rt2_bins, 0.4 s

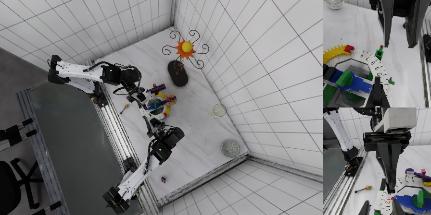R 262 -52 260, -16 96 -22, 98 13 -13, 29. L 270 27 228, 13 -82 -55, -96 -23 12, 7. Camera 297 -149 976, 8 16 -98, 89 -45 0

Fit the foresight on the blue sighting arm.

0 128 128 128 128 128 128 181 124 120 128 128 128 121 255
